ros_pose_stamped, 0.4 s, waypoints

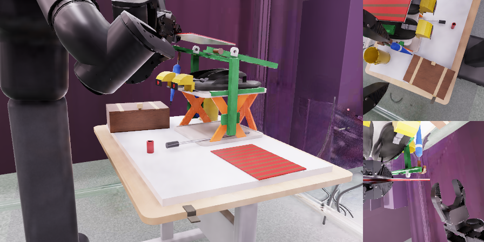R 396 42 355, 65 74 -13, 19 0 98, 5. L 393 249 356, 4 -8 -100, -29 95 -9, 80. Camera 0 -954 336, 37 90 -24, 92 -38 0
right_pose: {position: {x: 0.3957, y: 0.0424, z: 0.3549}, orientation: {x: 0.315, y: 0.683, z: 0.631, w: 0.188}}
right_gripper: {position: 0.0046}
left_pose: {position: {x: 0.3927, y: 0.2491, z: 0.3565}, orientation: {x: -0.148, y: 0.988, z: -0.045, w: 0.014}}
left_gripper: {position: 0.0795}

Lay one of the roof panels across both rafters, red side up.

right_pose: {position: {x: 0.4027, y: 0.0458, z: 0.3472}, orientation: {x: 0.321, y: 0.690, z: 0.624, w: 0.175}}
right_gripper: {position: 0.0000}
left_pose: {position: {x: 0.3872, y: 0.2483, z: 0.3620}, orientation: {x: -0.129, y: 0.990, z: -0.044, w: 0.024}}
left_gripper: {position: 0.0804}
